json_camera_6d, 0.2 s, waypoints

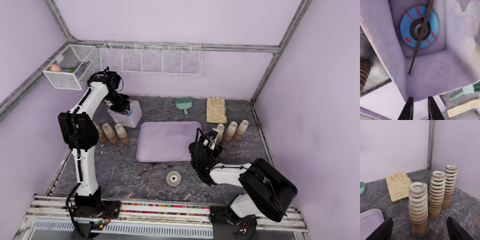R 176 86 782, 55 -58 61, 84 43 -34, 69. L -301 -53 895, 21 47 86, 37 -85 38, 17. Camera 824, 1 -62 -79
{"right": {"position": [0.176, 0.086, 0.782], "rotation": [0.066, -0.691, -0.720, 0.835, 0.433, -0.339], "gripper": 0.069}, "left": {"position": [-0.301, -0.053, 0.895], "rotation": [-0.907, -0.237, 0.349, 0.366, -0.851, 0.375], "gripper": 0.017}}

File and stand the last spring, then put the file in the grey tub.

{"right": {"position": [0.176, 0.086, 0.782], "rotation": [0.065, -0.691, -0.720, 0.835, 0.432, -0.339], "gripper": 0.069}, "left": {"position": [-0.266, -0.070, 0.830], "rotation": [-0.909, -0.381, 0.171, 0.414, -0.877, 0.244], "gripper": 0.018}}
